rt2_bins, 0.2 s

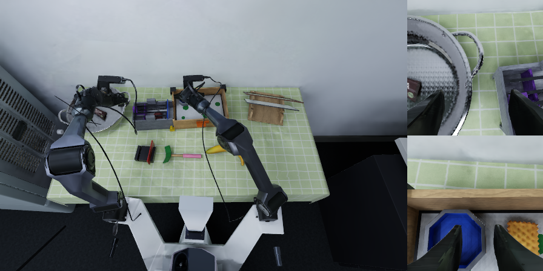R 526 24 82, 59 5 -81, 8 -100 0, 26. L 424 330 184, 58 -4 -81, -6 -100 0, 57. Camera -142 -29 938, 46 -2 -89, 0 -100 2

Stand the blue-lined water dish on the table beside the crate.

0 128 128 124 128 128 128 190 127 124 130 128 128 123 108
